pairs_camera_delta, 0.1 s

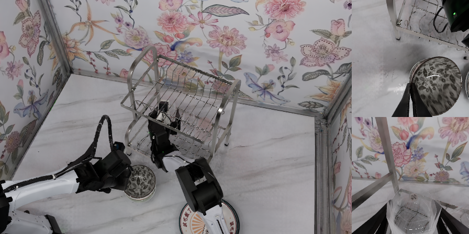R -33 -23 1371, 15 -71 68, 99 11 -10, 75. L -183 204 1209, 23 13 96, 96 13 -25, 5. Camera 1204, 0 -59 -80

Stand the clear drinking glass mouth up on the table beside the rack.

R: position x=+0 y=+0 z=+0 rotation rx=-0.1 ry=+0.0 rz=+0.0 grip=-5 | L: position x=+6 y=-1 z=-8 rotation rx=-6.3 ry=+4.4 rz=-1.4 grip=-5
